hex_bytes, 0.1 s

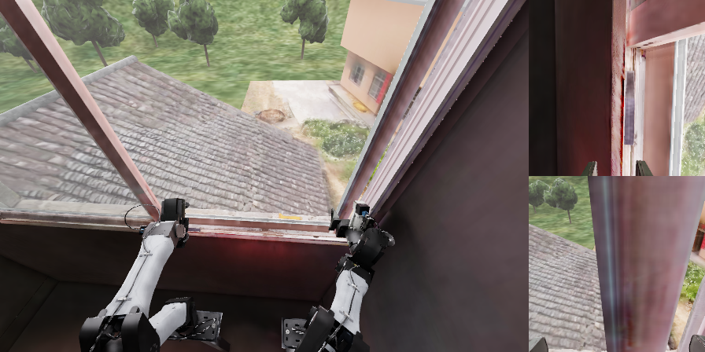R 294 600 412, 4 10 99, 100 1 -4, 92. L -328 693 380, -32 84 45, 4 -46 89, 26. Camera 841, 0 71 70, 100 0 0

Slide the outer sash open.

7F78117FC8087F47FF000800800800800800800B6A
